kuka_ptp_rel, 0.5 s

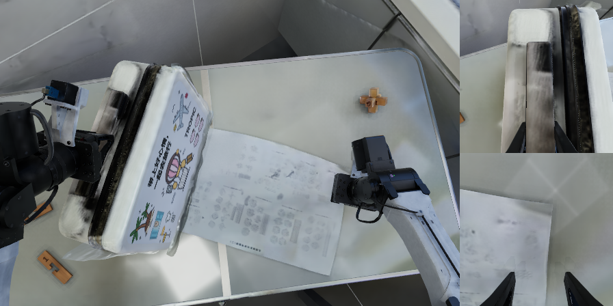R joints 6 115 81 -56 0 19, 370 -274 34, 1 0 -100, -23 -97 0, 54. L joints -3 107 119 -68 16 3, 454 235 287, 52 -30 -80, -26 -95 19, 27. Camera 312 14 863, 19 -1 -98, -1 -100 0

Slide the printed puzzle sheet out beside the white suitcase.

R: PTP_REL {A1 -0.09, A2 1.16, A3 -1.67, A4 2.93, A5 0.00, A6 -0.17}
R: GRIP(49.2)
L: PTP_REL {A1 3.34, A2 1.90, A3 1.61, A4 -1.17, A5 3.62, A6 1.40}
L: GRIP(0.0)
